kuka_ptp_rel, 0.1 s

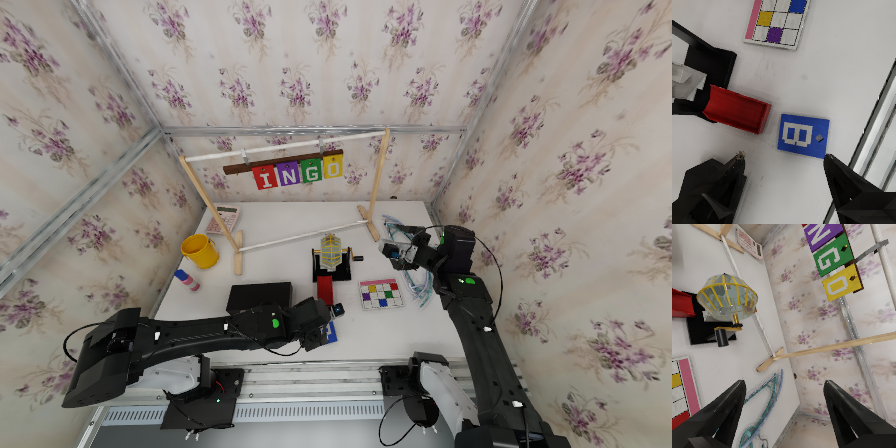R joints -7 57 48 -19 -39 -77, 318 -238 275, 76 53 -36, 55 -24 80, 79. L joints -71 87 53 -29 -12 3, 147 -15 86, 35 -35 -87, -90 -37 -22, 81. Camera -56 -60 791, 64 -2 -77, -2 -100 1

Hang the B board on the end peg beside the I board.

R: GRIP(80.4)
L: PTP_REL {A1 1.17, A2 0.37, A3 0.76, A4 -0.98, A5 2.47, A6 4.55}
L: GRIP(81.9)
